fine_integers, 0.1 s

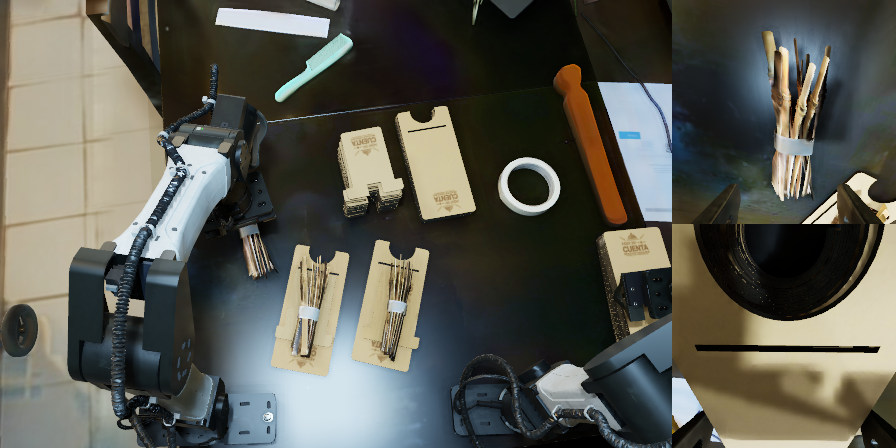R 156 -437 64, 19 1 -98, -8 100 0, 93. L 289 178 71, 0 1 -100, 30 -95 -1, 57. Camera -17 43 918, 33 -1 -94, -4 -100 0
15554,-43666,6442,-1180,29527,42,9301,28895,17792,7132,-30992,-4794,-44,5680

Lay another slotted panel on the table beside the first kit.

15693,-43894,6843,-1187,29424,-119,9400,29182,17716,7354,-31073,-4818,-32,5790
